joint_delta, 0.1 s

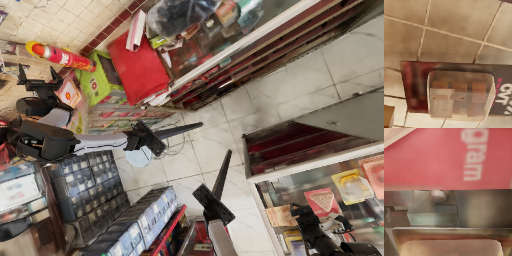R joints -41 116 84 -66 3 -16, 254 -459 24, -14 7 -99, -42 -91 0, 91. L joints 105 102 55 54 47 -111, -4 720 251, 54 84 7, -27 10 96, 91. Camera 403 -31 669, -28 17 -95, 63 -71 -31

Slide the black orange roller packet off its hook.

R502500546460500502501 L468541562500449468501
